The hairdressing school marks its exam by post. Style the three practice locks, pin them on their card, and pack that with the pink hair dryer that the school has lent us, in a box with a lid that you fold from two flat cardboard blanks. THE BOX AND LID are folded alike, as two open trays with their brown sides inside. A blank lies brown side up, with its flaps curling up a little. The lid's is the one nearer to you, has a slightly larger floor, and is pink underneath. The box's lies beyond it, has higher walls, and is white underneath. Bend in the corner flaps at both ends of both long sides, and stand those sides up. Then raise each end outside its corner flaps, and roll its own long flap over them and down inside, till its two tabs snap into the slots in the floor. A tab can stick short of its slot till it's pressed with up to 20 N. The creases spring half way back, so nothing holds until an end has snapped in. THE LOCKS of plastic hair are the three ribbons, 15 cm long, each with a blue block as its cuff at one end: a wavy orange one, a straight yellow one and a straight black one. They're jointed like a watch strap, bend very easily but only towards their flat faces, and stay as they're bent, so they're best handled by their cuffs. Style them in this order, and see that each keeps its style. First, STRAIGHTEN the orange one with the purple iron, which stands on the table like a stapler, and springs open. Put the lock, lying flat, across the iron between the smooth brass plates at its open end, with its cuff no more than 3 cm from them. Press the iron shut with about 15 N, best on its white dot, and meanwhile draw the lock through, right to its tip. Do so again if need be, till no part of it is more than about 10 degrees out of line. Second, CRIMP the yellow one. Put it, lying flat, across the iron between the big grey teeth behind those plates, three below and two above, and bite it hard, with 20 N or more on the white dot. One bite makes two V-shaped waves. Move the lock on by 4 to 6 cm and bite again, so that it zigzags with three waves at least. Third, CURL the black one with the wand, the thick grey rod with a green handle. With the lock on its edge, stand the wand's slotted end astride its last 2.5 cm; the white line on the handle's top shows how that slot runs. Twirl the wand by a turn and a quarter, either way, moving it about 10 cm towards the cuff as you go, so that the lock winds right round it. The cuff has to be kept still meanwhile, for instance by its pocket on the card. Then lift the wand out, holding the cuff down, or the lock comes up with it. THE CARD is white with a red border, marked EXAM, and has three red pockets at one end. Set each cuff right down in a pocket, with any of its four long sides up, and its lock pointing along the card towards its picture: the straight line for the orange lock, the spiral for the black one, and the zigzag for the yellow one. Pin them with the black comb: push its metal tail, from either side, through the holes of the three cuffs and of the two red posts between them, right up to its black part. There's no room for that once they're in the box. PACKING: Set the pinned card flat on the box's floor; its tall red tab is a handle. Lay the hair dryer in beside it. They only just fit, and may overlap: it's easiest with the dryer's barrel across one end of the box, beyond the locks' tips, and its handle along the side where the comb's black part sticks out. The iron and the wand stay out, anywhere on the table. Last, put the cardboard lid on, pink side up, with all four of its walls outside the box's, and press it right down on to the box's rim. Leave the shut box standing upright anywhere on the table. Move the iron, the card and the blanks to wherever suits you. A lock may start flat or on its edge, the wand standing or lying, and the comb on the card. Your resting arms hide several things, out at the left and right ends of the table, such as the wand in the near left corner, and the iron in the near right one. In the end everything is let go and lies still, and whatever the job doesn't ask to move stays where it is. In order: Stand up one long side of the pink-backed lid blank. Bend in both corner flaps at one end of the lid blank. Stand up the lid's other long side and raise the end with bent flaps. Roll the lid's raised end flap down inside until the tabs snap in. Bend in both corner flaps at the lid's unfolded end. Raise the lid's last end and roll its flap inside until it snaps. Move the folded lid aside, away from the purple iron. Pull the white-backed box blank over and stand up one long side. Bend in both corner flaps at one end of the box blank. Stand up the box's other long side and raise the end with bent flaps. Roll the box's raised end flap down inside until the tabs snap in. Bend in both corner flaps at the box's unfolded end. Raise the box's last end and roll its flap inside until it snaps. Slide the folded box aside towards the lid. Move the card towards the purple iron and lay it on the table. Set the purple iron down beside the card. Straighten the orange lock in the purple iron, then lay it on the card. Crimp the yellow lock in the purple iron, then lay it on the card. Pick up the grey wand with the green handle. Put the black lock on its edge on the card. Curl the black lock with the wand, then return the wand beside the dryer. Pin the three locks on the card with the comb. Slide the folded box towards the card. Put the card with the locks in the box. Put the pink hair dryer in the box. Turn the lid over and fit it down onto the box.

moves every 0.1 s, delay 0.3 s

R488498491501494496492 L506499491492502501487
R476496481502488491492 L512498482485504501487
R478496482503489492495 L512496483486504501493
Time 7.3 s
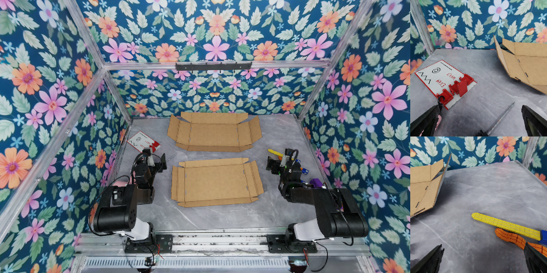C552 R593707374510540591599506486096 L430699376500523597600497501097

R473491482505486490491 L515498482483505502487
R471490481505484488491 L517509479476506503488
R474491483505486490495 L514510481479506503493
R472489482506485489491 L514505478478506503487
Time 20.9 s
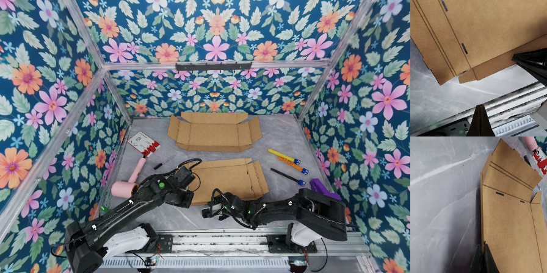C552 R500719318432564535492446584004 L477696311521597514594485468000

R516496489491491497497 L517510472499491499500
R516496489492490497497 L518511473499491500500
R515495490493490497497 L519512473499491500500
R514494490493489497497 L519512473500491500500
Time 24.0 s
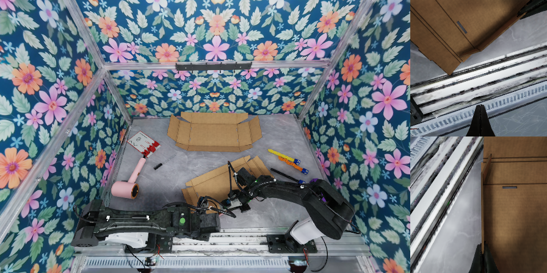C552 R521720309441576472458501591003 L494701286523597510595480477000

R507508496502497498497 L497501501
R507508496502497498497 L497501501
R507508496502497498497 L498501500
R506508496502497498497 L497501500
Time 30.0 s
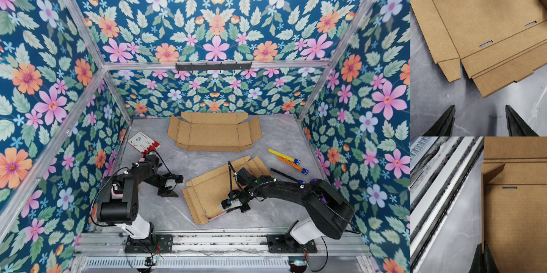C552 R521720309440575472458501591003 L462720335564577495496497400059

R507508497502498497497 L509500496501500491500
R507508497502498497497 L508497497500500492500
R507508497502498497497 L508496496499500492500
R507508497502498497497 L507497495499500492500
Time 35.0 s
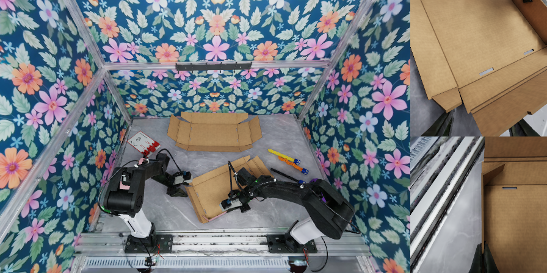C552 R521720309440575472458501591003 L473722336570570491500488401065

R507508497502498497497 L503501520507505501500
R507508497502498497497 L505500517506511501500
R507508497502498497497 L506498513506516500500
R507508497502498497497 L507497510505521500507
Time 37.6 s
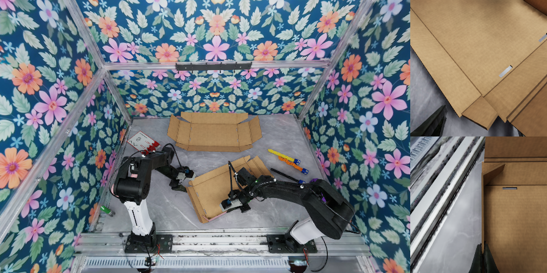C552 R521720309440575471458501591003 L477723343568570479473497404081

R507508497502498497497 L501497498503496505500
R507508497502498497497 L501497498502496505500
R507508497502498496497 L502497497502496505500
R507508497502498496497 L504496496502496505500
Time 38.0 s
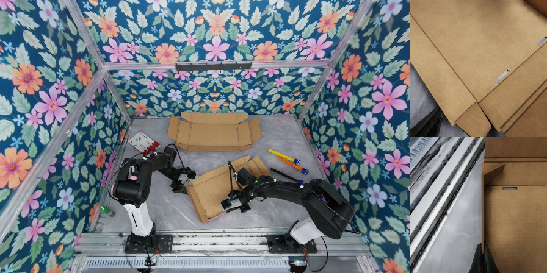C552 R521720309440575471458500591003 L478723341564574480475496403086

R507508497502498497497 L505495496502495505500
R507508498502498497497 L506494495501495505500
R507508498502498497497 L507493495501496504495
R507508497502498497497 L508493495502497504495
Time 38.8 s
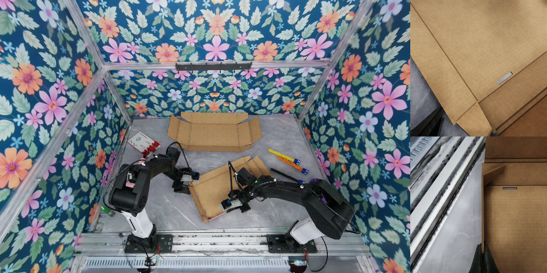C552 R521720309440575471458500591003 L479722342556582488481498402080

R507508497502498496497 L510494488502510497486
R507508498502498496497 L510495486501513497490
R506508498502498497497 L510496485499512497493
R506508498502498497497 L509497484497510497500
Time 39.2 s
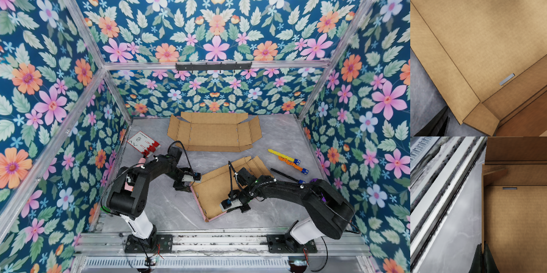C552 R521720309440575471458500591003 L479721342554584491479503402066

R506508498502498497497 L508498485496507497500
R507508498502498497497 L508498485496505497500
R507508498502498497497 L508498486495504497500
R507508498502498497497 L508499486495504497500
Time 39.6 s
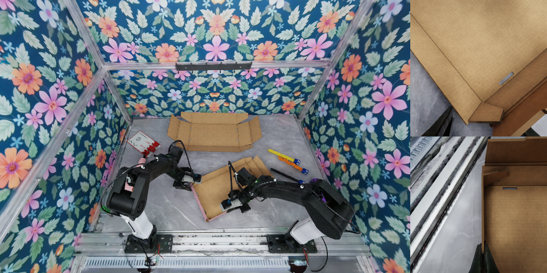C552 R521720309440575471457500590003 L480720342553584490472506404060

R506508497502498497497 L508499486495504497500
R506508497502498497497 L508499486495504497500
R506508498502498497497 L508499486495504497500
R507508498502498496497 L508498486495504497500
R507508498502498496497 L508499487495503497500
R507508498502498496497 L506499489495502497500
R506508498502498497497 L505499491496501497500
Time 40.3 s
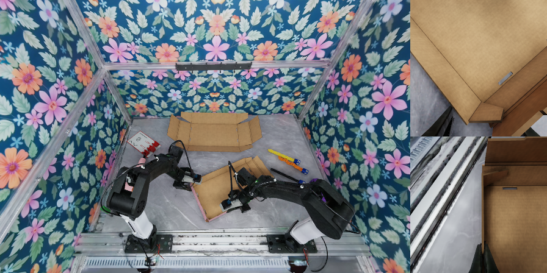C552 R521720309440575471457500590003 L480720341553584489470506405060

R506508498502498497497 L505499492496501497500
R506508498502498497497 L505499492496501497500
R506508498502499497497 L505499492496501497500
R506508498502498497497 L505499492496501497500
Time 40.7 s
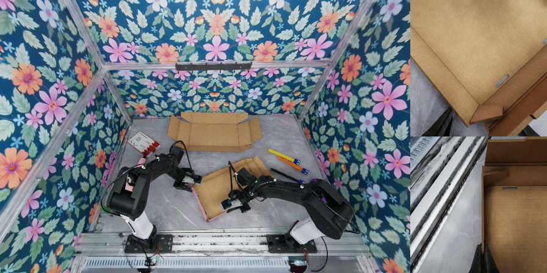C552 R521720309440575471457500590003 L481720341553584488469506405060

R507508498502498496497 L505499492496501497500
R507508498502499496497 L504499492496501497500
R507508498502499496497 L504499493497501498500
R506508498502499497497 L501500497
R506508498502499497497
R507508498502499496497
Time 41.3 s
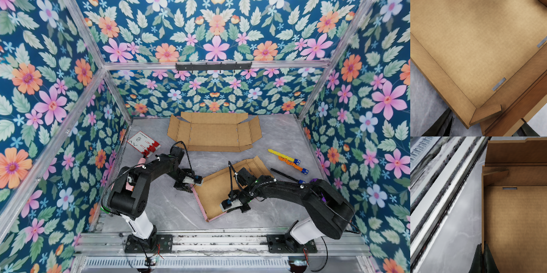C552 R521720309440575471457501590003 L482719339554583485468504405060

R507508498502499496497 L500499500498495501500
R507508498502499496497 L501498499496491502500
R507508498502499496497 L501498499494487503494
R507508498502499496497 L501497500493485504494
R507508498502499496497 L500496500493484505494
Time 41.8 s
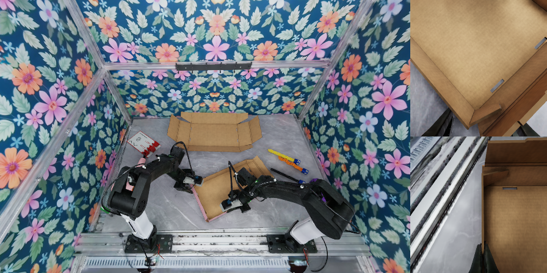C552 R521720309440574471457501590003 L482719339554583484469502405060

R507508498502499496497 L498495501492484506500
R506508498502499496497 L498494501492485507500
R506508498502499496497 L497494502491486508500
R506508499502499496497 L496493503490487509500
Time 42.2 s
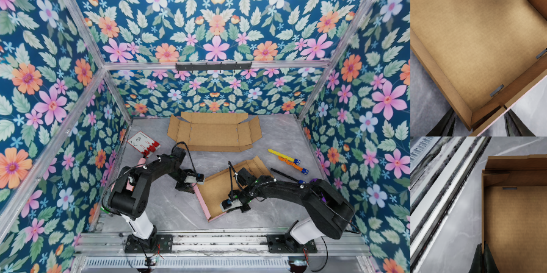C552 R521720309440574471457501590003 L483719338554583484482492402053

R506508499502499496497 L496494503489488510500
R506508499502499496497 L496495504489489510500
R506508499502499496497 L496495505489490510500
R506508500502499496497 L497494506489491509500
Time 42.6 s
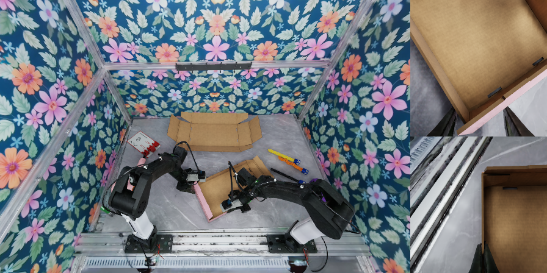C552 R521720309440574470457501590003 L483718337550584480490482402053

R506508500502499496497 L498494506489492509500
R506508500503499496497 L499493507488494509500
R506508500503499496497 L500493508488496510500
R506508500503499496497 L501492508488499509500
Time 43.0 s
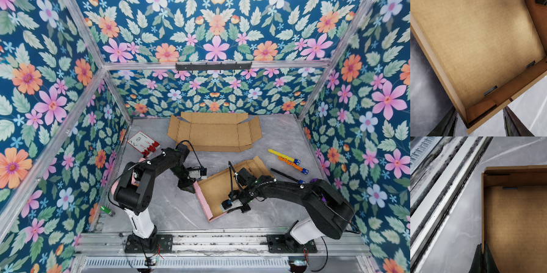C552 R521720308440574470457501590003 L483717337545584471497468405053

R506508500502499496497 L502492508489500509500
R506508500502499496497 L500494506493500506500
R506508500503499496497 L499496505498500504500
R505508500503499496497 L498497504
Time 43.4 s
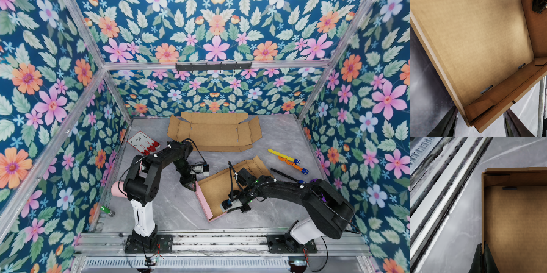C552 R521720308440574470457501590003 L484715338538582457502453412053

R506508500503499496497 L498498504
R506508500503499496497 L497498504
R506508500502499496497 L498498504
R506508500502499496497 L498498504
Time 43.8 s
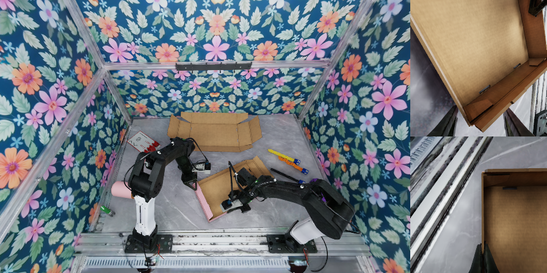C552 R521720308440574470457501590003 L484715338536581454502450413053

R506508500503499496497 L498498504
R506508500503499496497 L497498504
R506508500503499496497 L497498504
R506508500503499496497 L498498504
R506508500503499496497 L498499504
R506508500503499496497 L497499504
R506508500502499496497 L499500505502497502500
R506508500502499496497 L501500505502496502500
R506508500503499496497 L502501505502494502500
R506508500503499496497 L503502506502493501500
R506508500503499496497 L503503506503494501500
R506508500503499496497 L504504507503494500500
R506508500503499496497 L504506507504495500500
R506508500502499496497 L505507508504496499500
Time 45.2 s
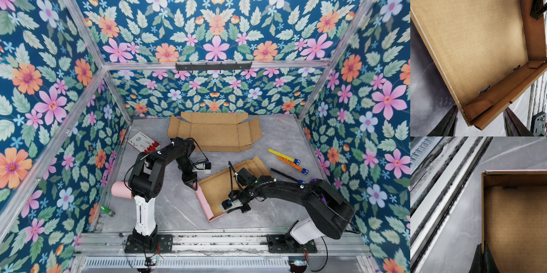C552 R521720308440574470457501590003 L485715338536581455507449414053

R506508500503499496497 L505508508505497499500
R506508500503499496497 L504509508505498499500
R506508500503499496497 L504509508505498499500
R506508500503499496497 L502508508505498499500
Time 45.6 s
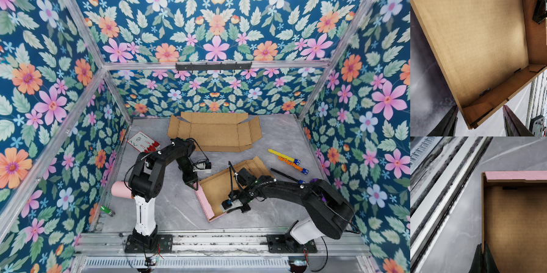C552 R521720308440574470457501590003 L486716339537581455510448415053

R506508500502499496497 L502507508505499499500
R506508500502499496497 L502507508505499500500
R506508500503499496497 L501507508505499500500
R506508500503499496497 L501507508505499500500
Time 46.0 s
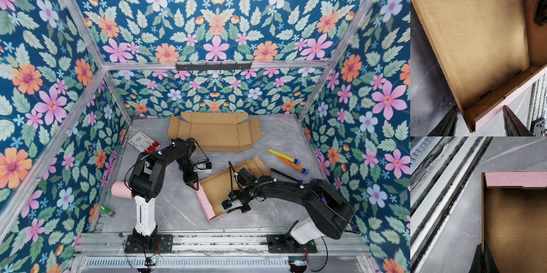C552 R521720308440574470457501590003 L486716339538581456510449415053

R506508500503499496497 L501507508505499500500
R506508500503499496497 L501507508505499500500
R506508500503499496497 L501507508505499500500
R506508500503499496497 L501506507505499500500
R506508500503499496497 L499504507504499500500
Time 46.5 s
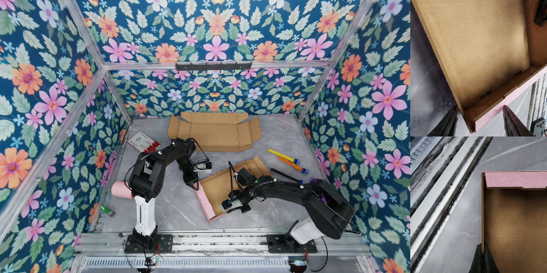C552 R521720308440574470457501590003 L486716339538581456510449415053

R506508500503499496497 L498503506504500501500
R506508500502499496497 L498502506504500501500
R506508500502499496497 L498502506504500501500
R506508500503499496497 L498502506504500501500
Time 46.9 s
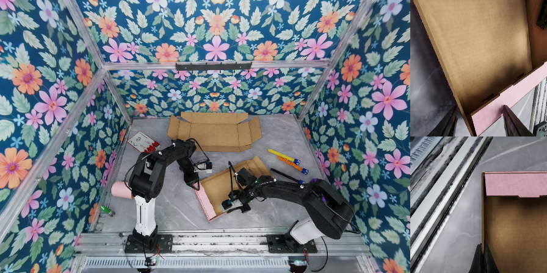C552 R521720308440574470457501590003 L487717339539581457511449414053

R505508500503499497497 L498502506504500501500
R505508500503499497497 L498502506504500501500
R506508500502499496497 L497502506504501501500
R506508500502499496497 L497502506504501501500
R506508500503499496497 L497502505503501501500
R505508500503499496497 L497502505504501501500
R505508500503499496497 L495502507508496504507
R506508500503499496497 L493502508512492507507
R506508500502499496497 L491501509515488511512
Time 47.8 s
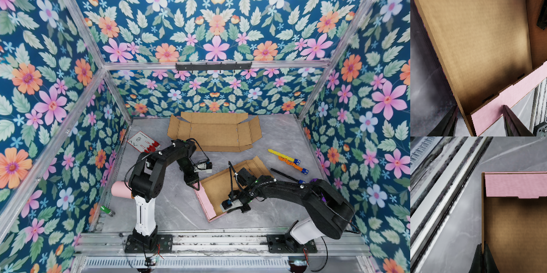C552 R521720308440574470457501590003 L487717339540581457511449415053

R505508500502499497497 L488499512516486514508
R505508500502499497497 L486499514515483515509
R505508500503499496497 L484499515514481516505
R506508500502499496497 L483500514511479516500
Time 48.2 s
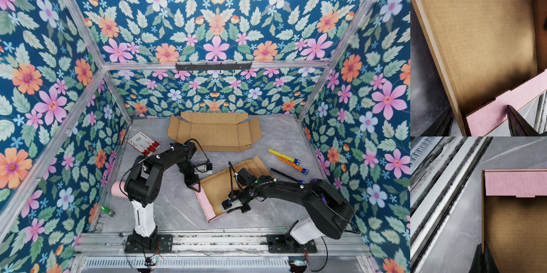C552 R521720308440574470457501590003 L488717338539586468519458411066

R506508500502499496497 L483500513509478516500
R506508500503499496497 L483500512507476516500
R505508500503499496497 L482499512506475516500
R505508500503499497497 L482500511506475515500
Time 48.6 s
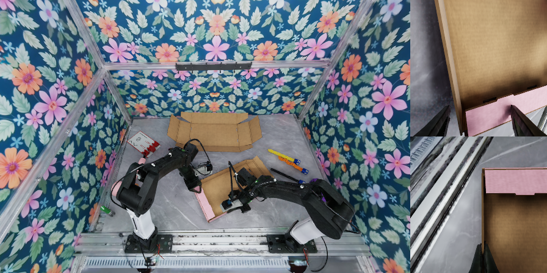C552 R521720308440574470457501590003 L486717338533593481539469413070

R506508500503499496497 L481500510505474515500
R506508500502499496497 L481499509504474514500
R506508500502499496497 L482499509503473514500
R506508500503499496497 L482499507502473513500
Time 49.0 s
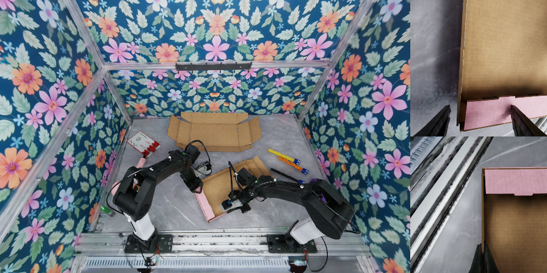C552 R521720308440574470457501590003 L485717337527596488559474423070

R505508500503499496497 L482498506502473512500
R505508500503499497497 L482497506502473512500
R505508500503499497497 L482497506501473511500
R506508500502499496497 L482497506501473511500
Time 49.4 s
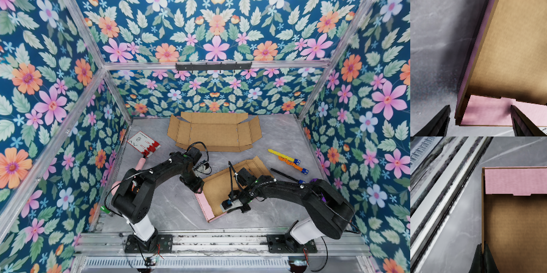C552 R521720308440574470457501590003 L484717336522597490574476437070

R506508500502499496497 L482496504501472510500
R506508500502499496497 L482496503502472510500
R505508500503499496497 L482496503502472509500
R505508500503499497497 L483496503503472509500
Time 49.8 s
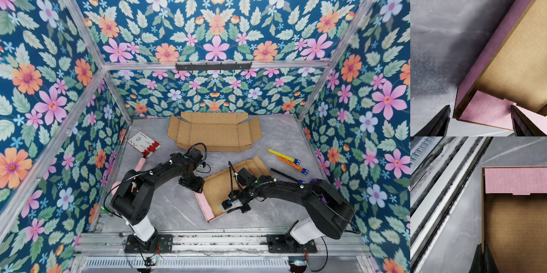C552 R521720308440574470457501590003 L483717335519598491588479458070

R505508500503499497497 L484497503503472508500
R506508500502499496497 L484497504503472507500
R506508500502499496497 L485497504503472507500
R506508500502499496497 L485497504504472507500
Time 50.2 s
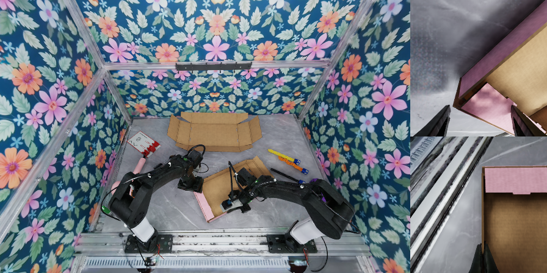C552 R521720308440574470457501590003 L482717332518598493596481481070

R505508500503499496497 L486497504504472507500
R505508500503499497497 L486497504504472506500
R505508500503499497497 L487497504504471506500
R506508500503499496497 L487497505504472506500
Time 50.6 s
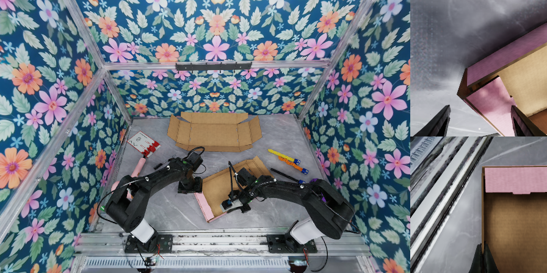C552 R521720308440574470457501590003 L482717331518598495598482500070

R506508500502499496497 L487497505504472507500
R506508500502499496497 L488498506505473505495
R506508500503499496497 L489498507505475504495
R505508500503499496497 L493498511508480498480
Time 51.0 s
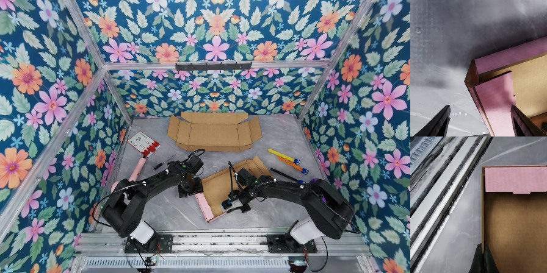C552 R521720308440574470457501590003 L483717329519598498596482523070

R505508500503499496497 L496499515509485494482
R505508500503499496497 L499499517511490490473
R506508500502499496497 L500500517511492489482
R506508500502499496497 L499502516507494497487
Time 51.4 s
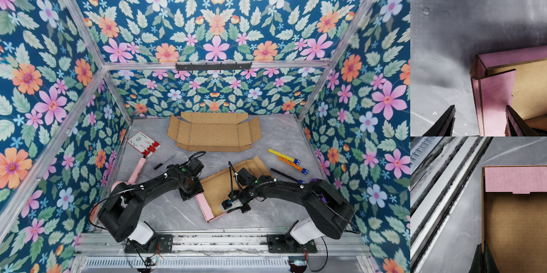C552 R521720308440574470457501590003 L485717328524597504590476537050

R506508500502499496497 L497504515502494506495
R505508500503499497497 L495505514498495514500
R505508501503499497497 L494506515497495518500
R505508500503499496497 L493504514498496517500
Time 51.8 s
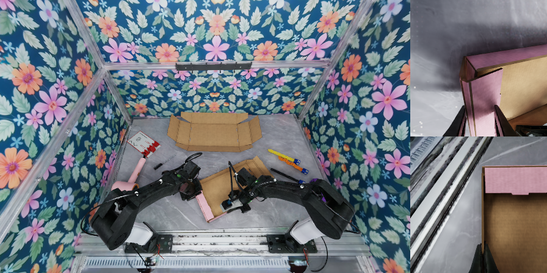C552 R521720308440574470457501590003 L487718329533594509586466539030

R506508500502499496497 L491503514500496515500
R506508500502499496497 L491503514501496513500
R506508500502499496497 L491504513501496513500
R505508500503499496497 L490505513501496514500
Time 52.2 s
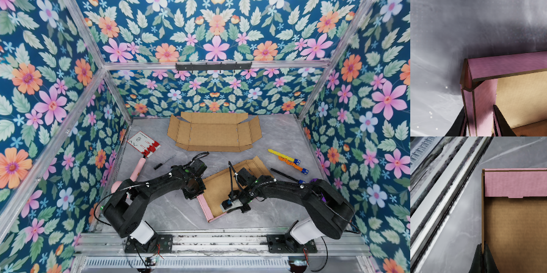C552 R521720308440574470457501590003 L488720329520598501589482541029

R505508500503499497497 L489505513501497514500
R505508501503499497497 L488504513501497514493
R506508500502499496497 L488504513501497514493
R506508500502499496497 L488502513502497512495
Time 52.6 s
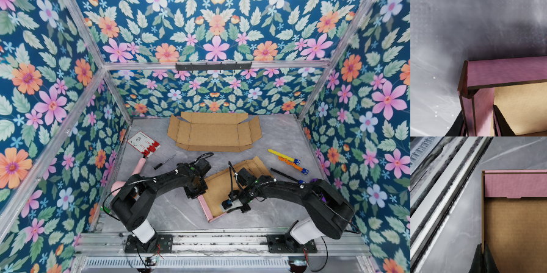C552 R521720308440574470457501590003 L488722329511599498591491541028

R506508500502499496497 L490500514504497509500
R505508500503499496497 L490498514505497507500
R505508500503499497497 L490498514505498506500
R505508500503499497497 L490498514505498506500
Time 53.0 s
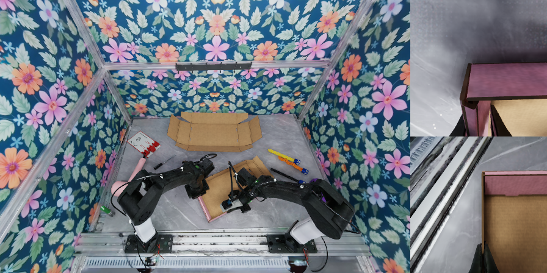C552 R521720308440574470457501590003 L488723329506600495591497542023

R506508500502499496497 L490498514505498506500
R506508500502499496497 L490498514505498506500
R506508500502499496497 L490498514505498506500
R505508500503499496497 L490498514505498506500
R505508500503499496497 L491498514505498506500
R505508501503499497497 L491498513505498506500
R505508500502499496497 L493498512505498505500
R506508500502499496497 L493498512505499504500
